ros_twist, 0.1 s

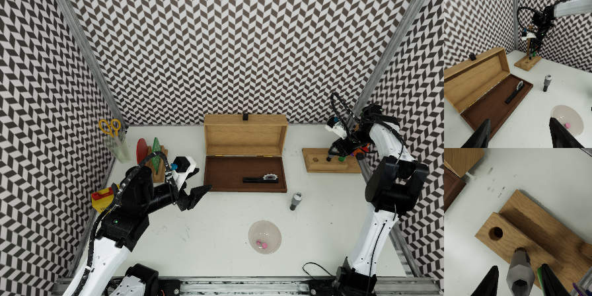R 484 -388 125, 34 28 -90, 62 -79 -1, 45. L 236 125 305, 56 -79 -26, -82 -58 -1, 64. Camera -119 57 879, 63 1 -77, 0 -100 -2

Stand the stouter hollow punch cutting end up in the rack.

right_twist: {linear: {x: -0.016, y: -0.007, z: 0.011}, angular: {x: 0.05, y: 0.09, z: 0.01}}
right_gripper: {position: 0.046}
left_twist: {linear: {x: 0.000, y: 0.000, z: 0.000}, angular: {x: 0.00, y: 0.00, z: 0.00}}
left_gripper: {position: 0.065}
